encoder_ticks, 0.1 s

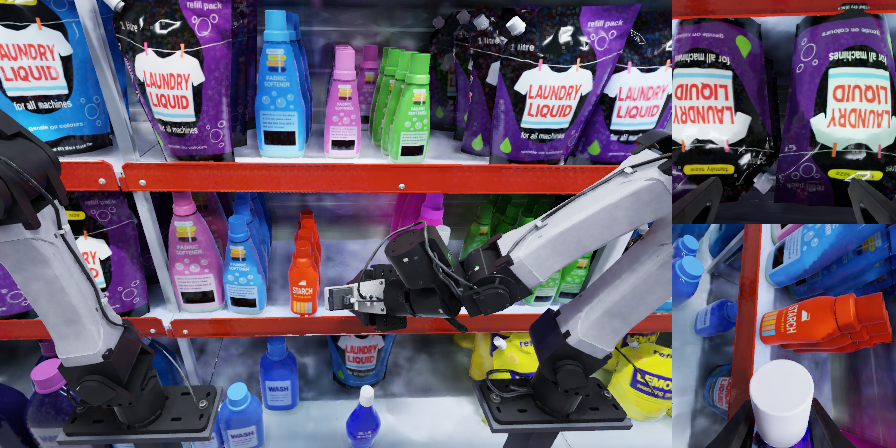R joints 76 69 22 13 25 -48, 145 -12 104, 59 62 -51, 64 3 77, 40. L joints 95 94 82 -87 56 -78, 110 588 225, 83 -1 -56, 2 100 0, 92. Camera -326 40 519, 87 -3 -49, -3 -100 1
2908,2837,2301,2200,2335,1503,40,3133,3121,2982,1058,2687,1162,92

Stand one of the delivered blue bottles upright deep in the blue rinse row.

2950,2803,2294,2291,2470,1637,0,3133,3121,2982,1058,2687,1162,92
